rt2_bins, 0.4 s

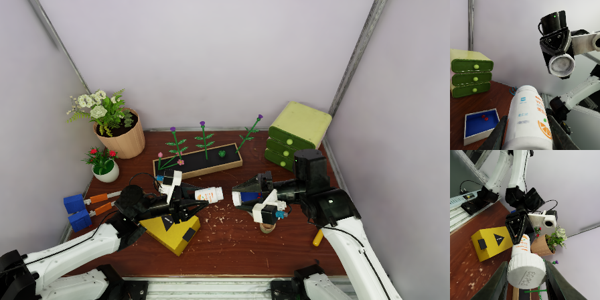R 162 -94 355, 0 98 -22, 60 17 78, 40. L 197 4 290, 17 -98 8, -95 -14 28, 42. Camera -113 -69 877, 64 2 -77, 0 -100 -2

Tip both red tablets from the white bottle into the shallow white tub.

0 130 138 124 128 128 128 172 120 135 140 120 112 117 164
